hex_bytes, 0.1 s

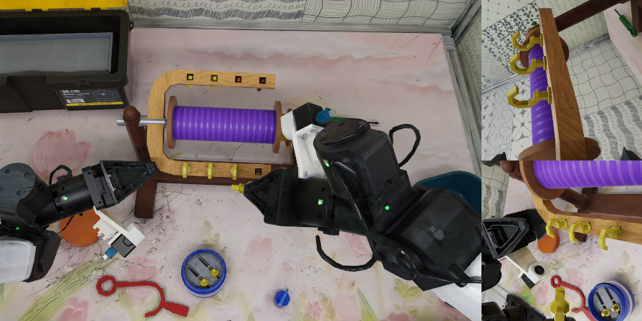R 44 565 225, -67 64 37, 73 65 19, 5. L -117 666 299, 93 -2 38, -14 91 39, 66. Camera 843, 4 90 43, 100 -4 0

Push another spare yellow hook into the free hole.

82380280A72B8017E5FFF7FC8027EF7F57F67FB3EE
